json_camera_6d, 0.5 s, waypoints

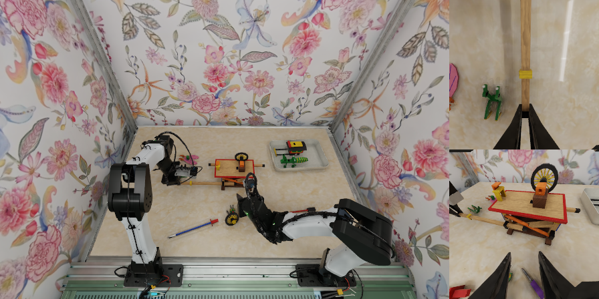R 75 187 870, -31 -36 88, 95 -17 26, 40. L -207 147 949, 21 63 75, -2 77 -64, 10. Camera 876, 1 -64 -77
{"right": {"position": [0.075, 0.187, 0.870], "rotation": [-0.061, -0.918, -0.392, 0.950, -0.175, 0.260], "gripper": 0.040}, "left": {"position": [-0.207, 0.147, 0.949], "rotation": [0.978, -0.118, -0.175, -0.021, 0.770, -0.638], "gripper": 0.010}}

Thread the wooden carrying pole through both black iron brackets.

{"right": {"position": [0.074, 0.187, 0.871], "rotation": [-0.064, -0.919, -0.390, 0.951, -0.175, 0.256], "gripper": 0.040}, "left": {"position": [-0.193, 0.147, 0.949], "rotation": [0.979, -0.107, -0.174, -0.030, 0.766, -0.642], "gripper": 0.007}}
